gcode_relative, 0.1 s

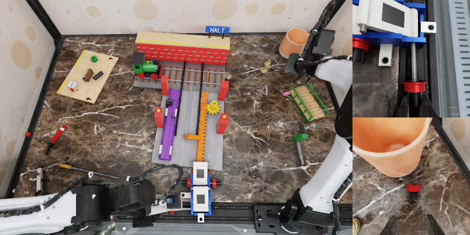R 520 -429 57, 59 -24 -77, -37 -93 1, 39. L 24 60 29, -5 -58 -81, -100 -2 8, 17. Camera -3 5 702, 43 3 -90, 1 -100 -3

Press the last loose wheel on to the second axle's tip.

T1 G91 G1 X1.8 Y-1.1 Z-2.8 A-0.1 B-0.2 C0.0 S38.1
T2 G91 G1 X0.0 Y0.0 Z0.0 A0.0 B0.0 C0.0 S0.0
